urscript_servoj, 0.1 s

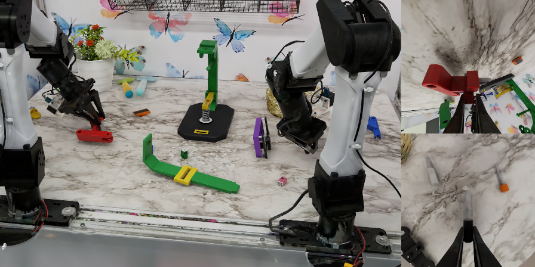R joints 19 90 44 -30 27 60, 293 -277 38, 36 -34 -87, -69 -73 0, 15. L joints 6 94 57 -43 32 -71, 312 255 67, 19 -50 -85, 93 -19 31, 16. Camera -722 -154 617, 87 12 -48, 14 -99 0
servoj([0.3259, 1.5652, 0.7669, -0.5276, 0.4784, 1.0467]) # right
rq_move(213) # right
servoj([0.1088, 1.6491, 1.0008, -0.7577, 0.5540, -1.2364]) # left
rq_move(211) # left

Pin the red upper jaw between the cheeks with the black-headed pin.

servoj([0.3261, 1.5436, 0.8052, -0.5857, 0.4798, 1.0470]) # right
rq_move(245) # right
servoj([0.1076, 1.6166, 1.0430, -0.8102, 0.5572, -1.2356]) # left
rq_move(244) # left
